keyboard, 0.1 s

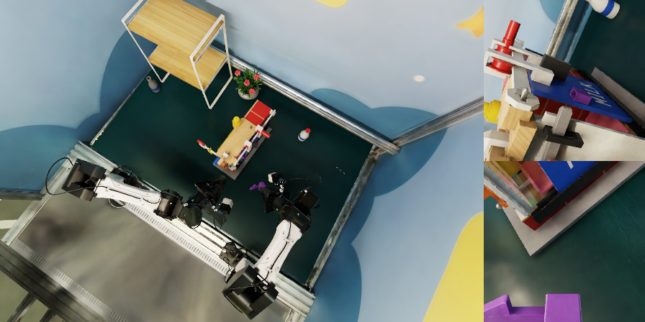R 93 878 73, -49 66 57, 87 37 33, 16. L -69 825 103, 70 21 68, 19 87 -46, 17. Camera 1007, 1 98 21, 100 -1 0

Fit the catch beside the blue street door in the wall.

R> a4 r3 w9 i3 q2 x16 L> x1
